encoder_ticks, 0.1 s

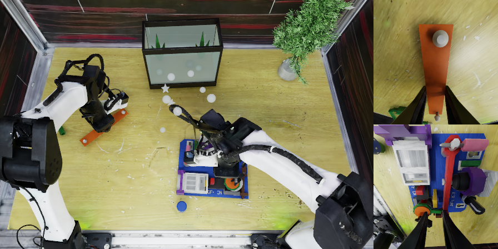R joints 40 94 67 -62 0 -48, 218 -120 91, 1 0 -100, 100 -5 1, 28. L joints -6 118 84 -57 0 41, 375 270 31, -1 2 -100, -73 -69 0, 31. Camera 4 -5 857, 42 -1 -91, 0 -100 1
2502,3115,2813,1339,2048,1507,28,1977,3391,3002,1403,2043,2514,31

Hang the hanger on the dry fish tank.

2502,3115,2813,1339,2048,1507,27,1943,3309,2963,1450,1992,2558,20
